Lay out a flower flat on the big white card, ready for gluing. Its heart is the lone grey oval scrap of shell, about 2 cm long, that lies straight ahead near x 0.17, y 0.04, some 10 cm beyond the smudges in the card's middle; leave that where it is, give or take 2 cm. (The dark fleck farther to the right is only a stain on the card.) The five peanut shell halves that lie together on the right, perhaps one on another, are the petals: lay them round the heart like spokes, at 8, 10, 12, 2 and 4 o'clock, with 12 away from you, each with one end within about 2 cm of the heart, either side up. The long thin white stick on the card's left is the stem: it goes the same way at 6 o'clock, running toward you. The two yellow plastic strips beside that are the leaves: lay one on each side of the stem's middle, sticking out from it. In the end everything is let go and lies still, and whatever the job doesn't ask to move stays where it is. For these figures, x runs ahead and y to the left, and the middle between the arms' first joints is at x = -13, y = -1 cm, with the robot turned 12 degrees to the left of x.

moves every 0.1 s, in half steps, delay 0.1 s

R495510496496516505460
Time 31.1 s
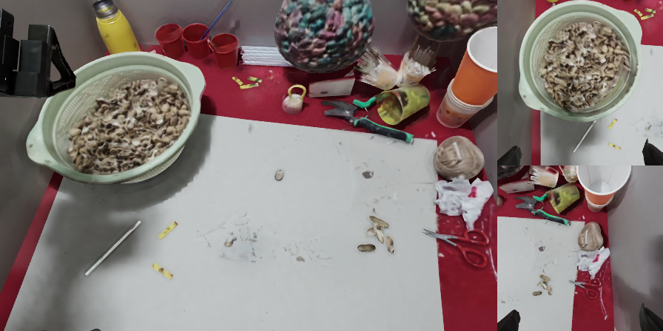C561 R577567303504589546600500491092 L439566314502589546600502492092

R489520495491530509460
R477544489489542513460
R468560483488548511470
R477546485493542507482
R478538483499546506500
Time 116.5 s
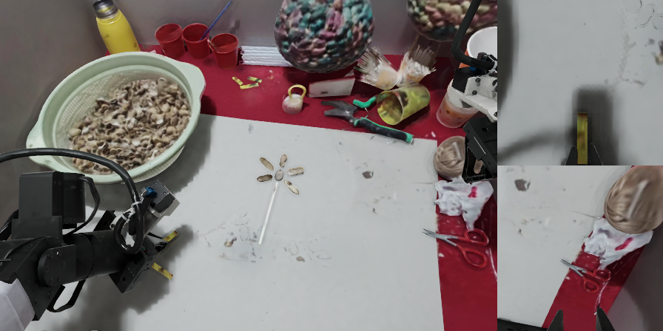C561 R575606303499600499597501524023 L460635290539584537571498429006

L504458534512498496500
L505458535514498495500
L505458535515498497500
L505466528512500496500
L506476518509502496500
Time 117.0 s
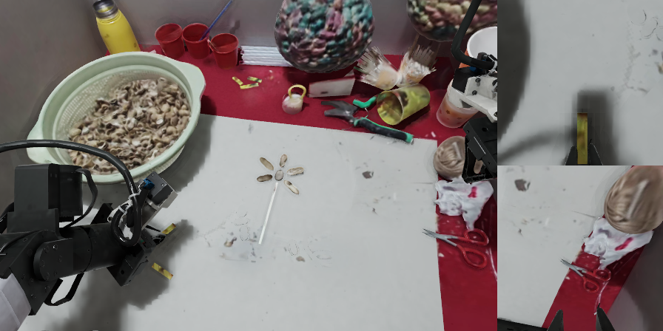C561 R575606303499600499597501524023 L460632292539584539572499431006

L504486509505502497500
L505492507
L502494503
hold
hold
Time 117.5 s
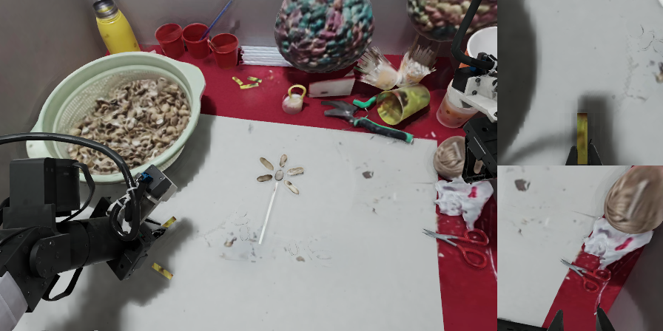C561 R575606303499600499597501524023 L460630294540582541572500430006

hold
hold
hold
L512492504501516502500
L525484504501534502500
L553486506500544500500
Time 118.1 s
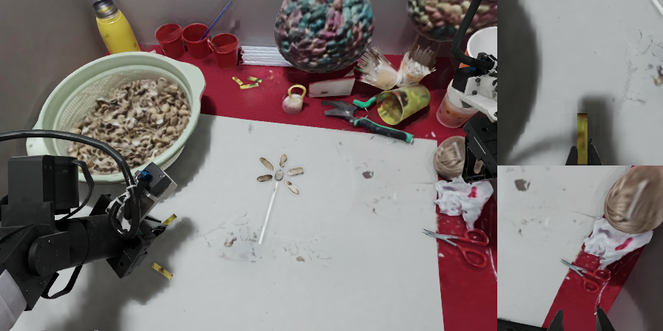C561 R575606303499600499597501524023 L461628295541581541570500428006

L576494503500550500500
L566502500498540501500
L566500507500536500500
L573502510500538500500
L563504507498534501500
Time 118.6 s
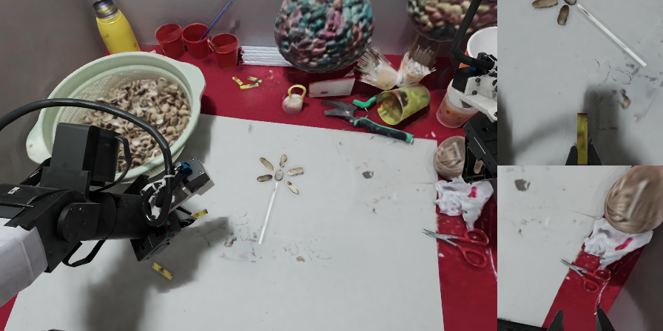C561 R575606303499600499597501524023 L474626297552581527546500411006

L565506505498534501500
L572508508500538503500
L563508507500534503500
L565512505501536502500
L571514506500538500500
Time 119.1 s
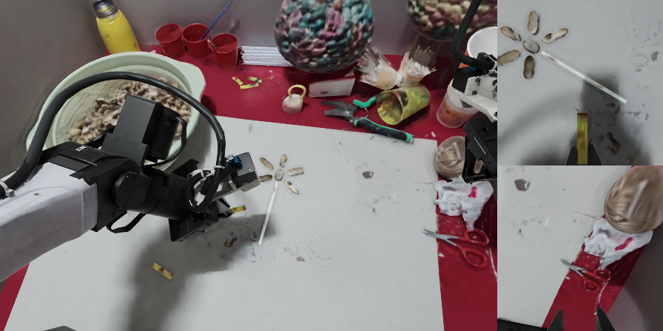C561 R575606303499600499597501524023 L489626300556582514525500403006

L564514504500534500500
L564516504500536500500
L561516503500536500500
L558518503500536500500
L535516495498526501500
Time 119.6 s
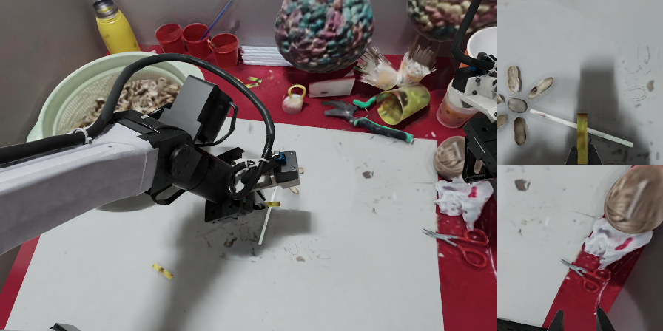C561 R575606303499600499597501524023 L503627304558581502503501400006

L525522490497532502500
L522528489497538502500
L519528489498536501500
L511530485500530500500
L504526485500522500500
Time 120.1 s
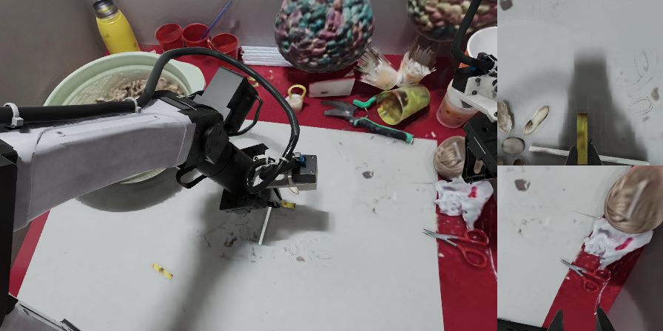C561 R575606303499600499597501524023 L508630305557581491485500401006

L501530484497518502500
L501530484497514502500
L500530486497512502500
L500532486497512502500
L500528486496510501500
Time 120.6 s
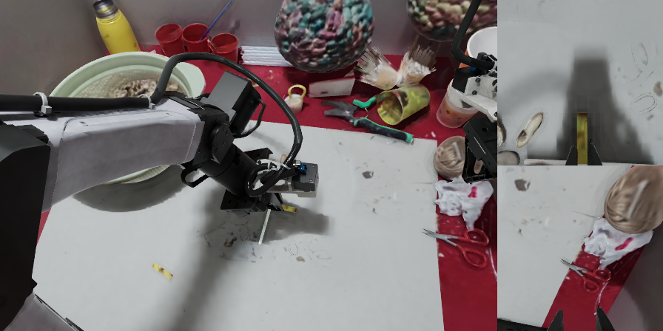C561 R575606303499600499597501524023 L508633305557581488477501403006

L501522487496508501500
L499516488496506501500
L499516488497506502500
L500516490
L500514490
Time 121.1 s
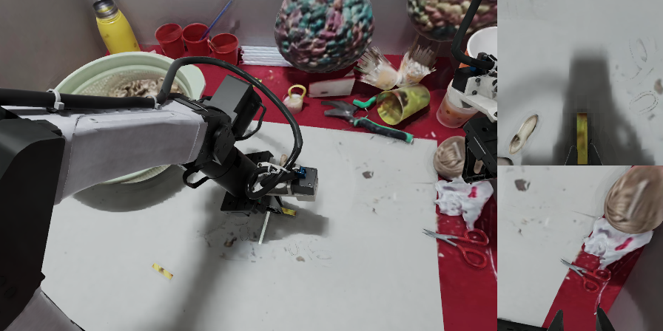C561 R575606303499600499597501524023 L508635304556581486475501403006

L500512490
L500506493
L499504496
L499502496
L498502497
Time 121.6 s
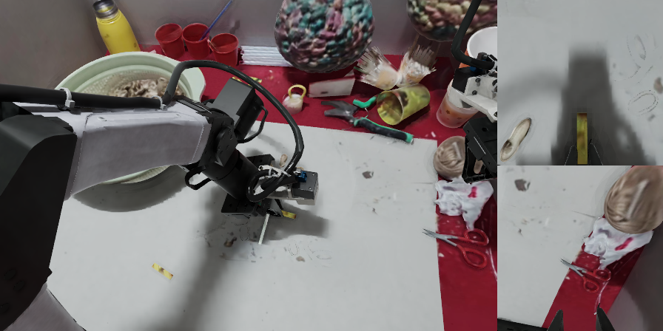C561 R575606303499600499597501524023 L509636304556582484473500404006

hold
hold
L499500498500498500514
L499500498500498500514
L498500497498498501509
hold
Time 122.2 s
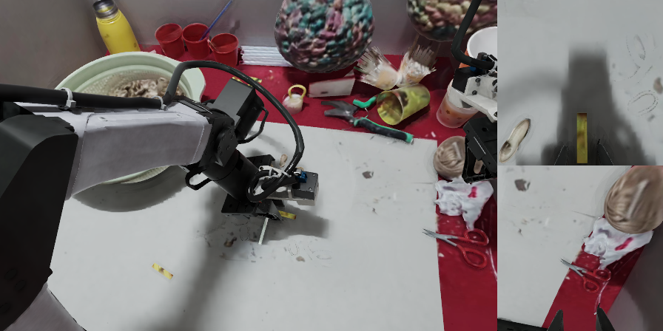C561 R575606303499600499597501524023 L509636304556582484473500404019

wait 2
L501484502502500496500
L505468504507500493500
L506458505509500491500
L505452507509500491500
L489456498510504503500
L473462492512508516500
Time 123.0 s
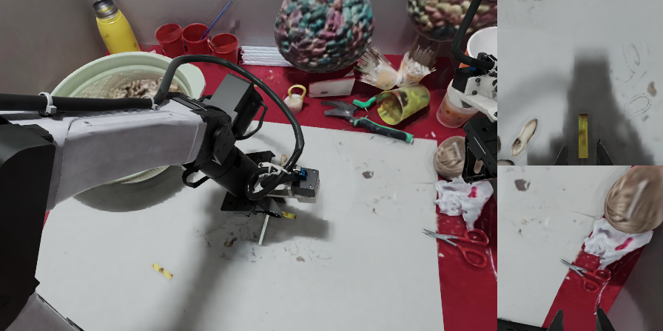C561 R575606303499600499597501524023 L509633303557581485473501404019

L453464492519510521500
L439468494527512520500
L425476487525512521500
L436492486517510517500
L429500486516508518500
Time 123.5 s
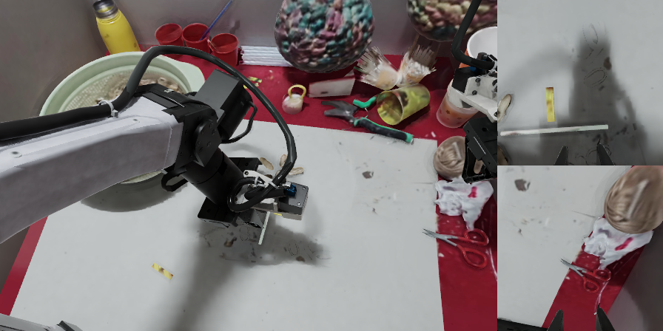C561 R575606303499600499597501524023 L498627296544588486466502406019

L421502482515508521500
L408500474516510523500
L432498487516508518500
L429502486516510518500
L422506479513510522500
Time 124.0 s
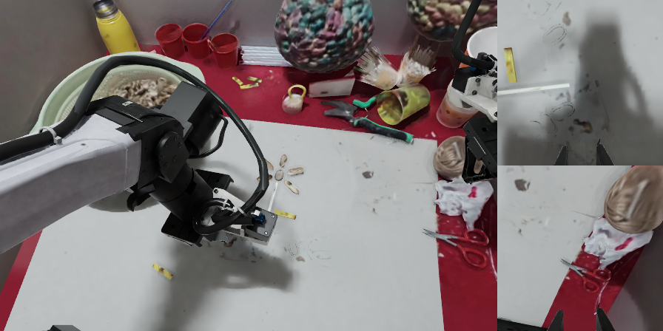C561 R575606303499600499597501524023 L487626291535593489462503408019

L406506471513510525500
L430504484514508520500
L430506484514510520500
L427508480511510522500
L422508477512508524500
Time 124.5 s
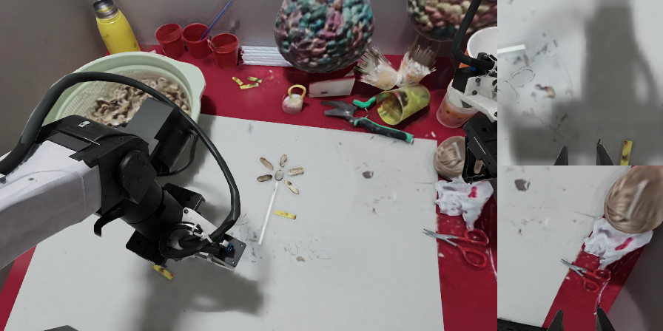C561 R575606303499600499597501524023 L473627285523597492456503410019

L431508483512508521500
L451506490509506516500
L458510493507508520500
L460514492509508523500
L459516490509508526500
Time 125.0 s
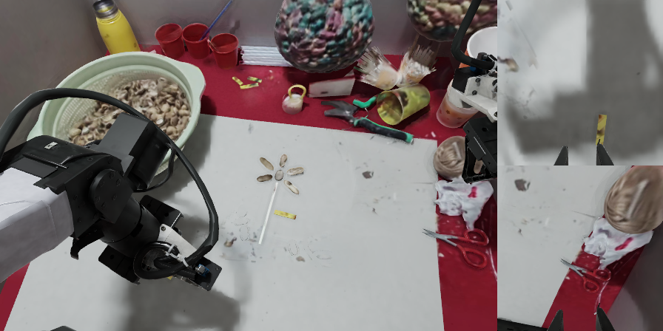C561 R575606303499600499597501524023 L466627282515599496453503412019

L464512494508508521500
L474514499507506517500
L481518501506506515500
L484520499505506514500
L488520504506504513500
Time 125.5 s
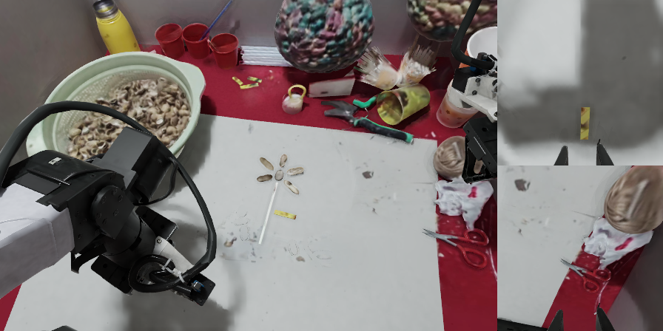C561 R575606303499600499597501524023 L462630280505600497450500414019

L490518503505502511500
L490512503504500509500
L490510503503498508500
L490508503502498506500
L490506503502498506500
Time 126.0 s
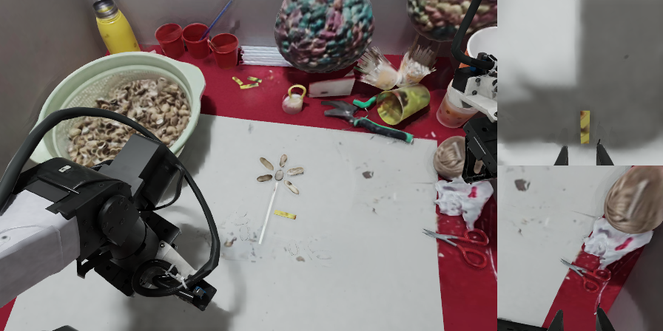C561 R575606303499600499597501524023 L462632280502600499448500415019

L491506504502498506500
L491506504502498506500
L492506503
L496504501
hold
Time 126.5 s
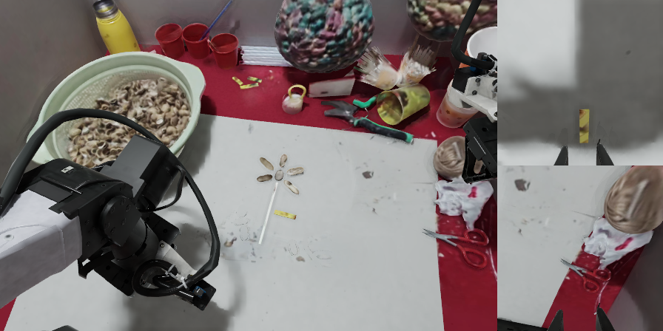C561 R575606303499600499597501524023 L461632280500600500448500415019

hold
hold
hold
L504506495
L506512491
L504512492
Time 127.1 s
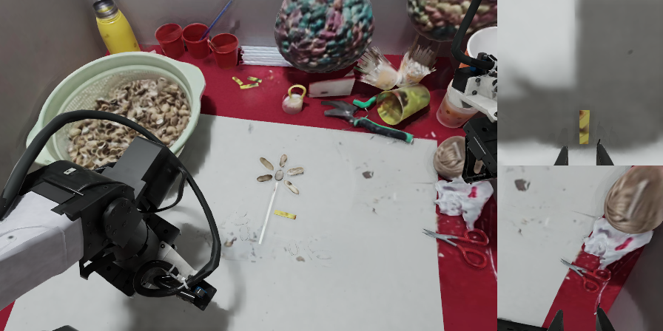C561 R575606303499600499597501524023 L461633280500600500448500415019

L502512496
L502512499
L502514499
L500514497
L500514497
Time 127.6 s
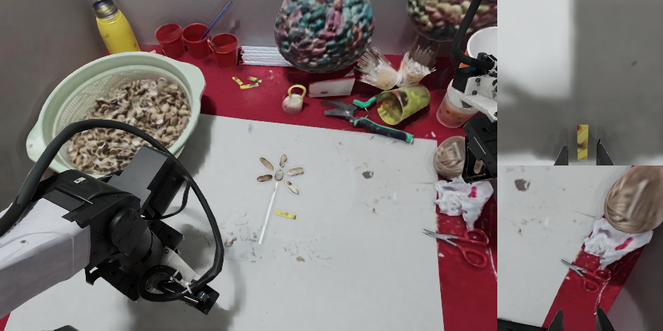C561 R575606303499600499597501524023 L461636280500600500448500414019

L500510497
L500504500
hold
hold
L500502500500502500486
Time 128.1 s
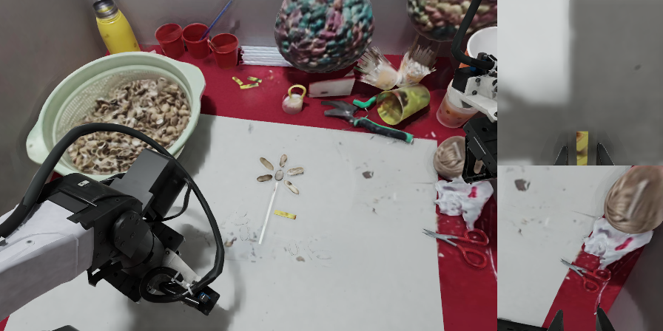C561 R575606303499600499597501524023 L461637280500600500448500414020

L500502500500502500486
L501504502500502500495
L501502502
hold
L501500502
L506490508507502495500
L508480514516502491500
L509472516516502491500
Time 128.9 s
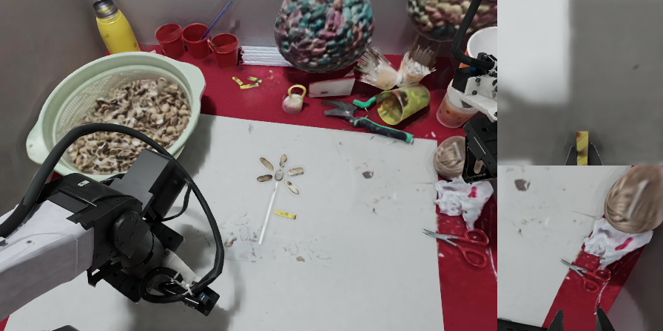C561 R575606303499600499597501524023 L461637280500600501448501414007

L505468511513502494500
L506464501496502501500
L508454497486502505500
L511460509492502503500
L512474514
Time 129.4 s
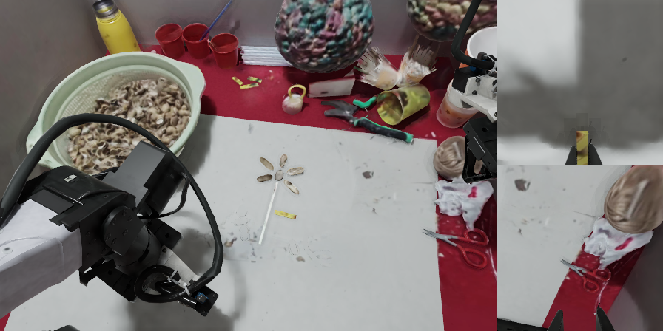C561 R575606303499600499597501524023 L462632280500600501447500415007

L507482510
L505484507
L506484508
L506484508
L505488507
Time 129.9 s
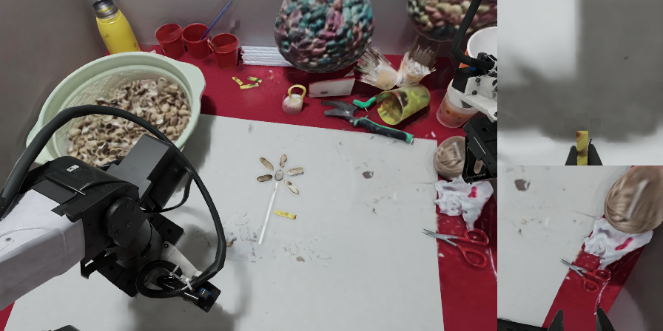C561 R575606303499600499597501524023 L462630280499600500447500415007

L502494503
hold
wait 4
L514490510500494500500
L528480522500488500500
L548484537500484500500
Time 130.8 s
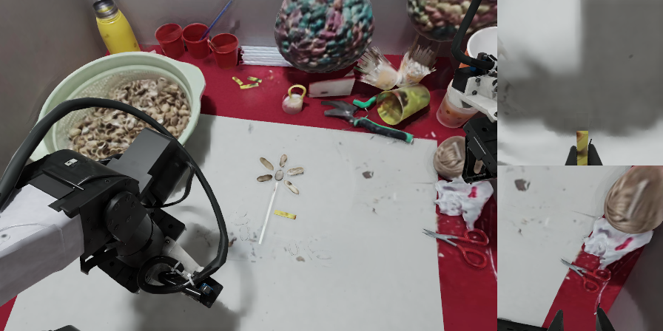C561 R575606303499600499597501524023 L464628282500600501448501415007

L558492544497484500500
L565500547497484500500
L549502534497486500500
L553504536500486500500
L560506543502486499500
